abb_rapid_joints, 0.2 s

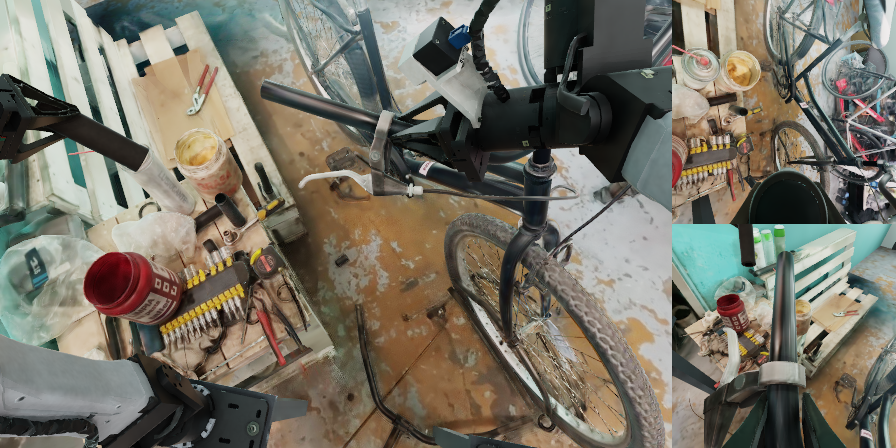R joints 16 92 69 -28 -52 -45, 337 3 455, 15 87 -48, 99 -17 0, 25. L joints 49 94 85 -67 39 2, 302 417 454, 60 -28 -75, 47 -64 61, 35. Camera 58 2 827, 38 14 -91, 18 -98 -8
T_ROB_R: MoveAbsJ [15.6,91.7,68.8,-28.3,-52.3,-45.1], vmax, fine, tool0;
T_ROB_R: g_MoveTo 24.9;
T_ROB_L: MoveAbsJ [49.1,94.1,84.8,-66.9,39.3,1.8], vmax, fine, tool0;
T_ROB_L: g_MoveTo 35.4;

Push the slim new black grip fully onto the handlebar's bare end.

T_ROB_R: g_MoveTo 0.0;
T_ROB_L: MoveAbsJ [45.3,95.8,89.7,-70.7,43.4,-4.5], vmax, fine, tool0;
T_ROB_L: g_MoveTo 0.0;
